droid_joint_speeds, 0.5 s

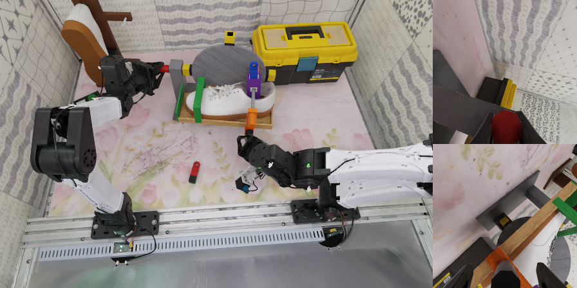R joints 75 56 28 -16 42 -97, 178 -84 140, 78 34 -52, 12 74 66, 70. L joints -5 95 52 24 30 -88, 461 179 186, 77 -58 -28, 31 -5 95, 26. Camera -192 26 833, 48 -2 -88, -7 -100 -2

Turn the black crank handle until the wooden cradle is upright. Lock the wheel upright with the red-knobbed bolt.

[0.51, -0.19, 0.26, -0.82, 0.37, 0.71, 0.23, 0.01, 0.00, 0.00, 0.00, 0.01, 0.00, 1.00]
